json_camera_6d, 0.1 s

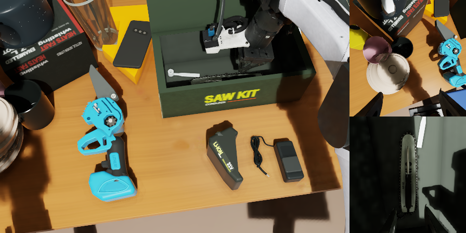R 156 -130 751, -19 39 90, -6 -92 39, 37. L -352 -41 502, 15 1 99, 97 19 -15, 74. Camera 711, -4 -45 -89
{"right": {"position": [0.156, -0.130, 0.751], "rotation": [-0.980, -0.021, -0.198, -0.059, -0.919, 0.390], "gripper": 0.037}, "left": {"position": [-0.352, -0.041, 0.502], "rotation": [0.186, -0.982, -0.022, 0.971, 0.188, -0.146], "gripper": 0.074}}

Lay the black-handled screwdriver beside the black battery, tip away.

{"right": {"position": [0.158, -0.115, 0.774], "rotation": [-0.977, 0.014, -0.214, -0.107, -0.896, 0.431], "gripper": 0.036}, "left": {"position": [-0.351, -0.041, 0.502], "rotation": [0.187, -0.982, -0.022, 0.971, 0.188, -0.147], "gripper": 0.074}}
